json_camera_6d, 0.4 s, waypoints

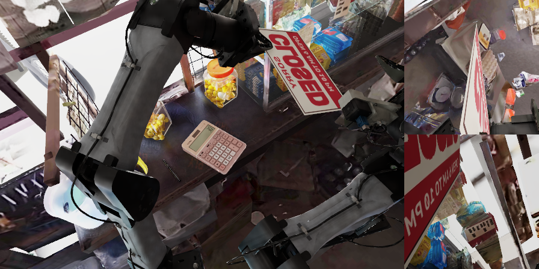R 314 -107 513, -35 -79 50, 30 -60 -74, 92. L 127 -176 520, 85 0 53, 49 -38 -78, 6. Camera 713, -15 -55 -82
{"right": {"position": [0.314, -0.107, 0.513], "rotation": [-0.889, 0.107, -0.445, 0.300, -0.598, -0.743], "gripper": 0.092}, "left": {"position": [0.127, -0.176, 0.520], "rotation": [-0.201, -0.924, 0.326, 0.492, -0.383, -0.782], "gripper": 0.006}}

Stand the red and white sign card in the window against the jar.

{"right": {"position": [0.334, -0.119, 0.502], "rotation": [-0.918, 0.048, -0.395, 0.320, -0.501, -0.804], "gripper": 0.092}, "left": {"position": [0.079, -0.140, 0.542], "rotation": [-0.088, -0.981, 0.175, 0.657, -0.189, -0.730], "gripper": 0.000}}
